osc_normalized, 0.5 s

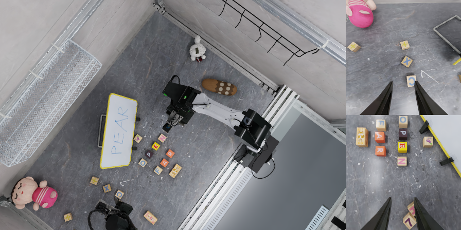R 353 -180 81, 0 49 -87, 100 1 0, 45. L 349 261 81, 65 0 -76, 0 -100 0, 45. Camera 321 -123 1210, 5 -6 -100, -80 -60 0

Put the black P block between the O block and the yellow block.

[-0.007, -0.003, 0.001, 0.000, 0.000, 0.000, 0.03, 0.000, 0.000, 0.000, 0.000, 0.000, 0.000, 0.05]
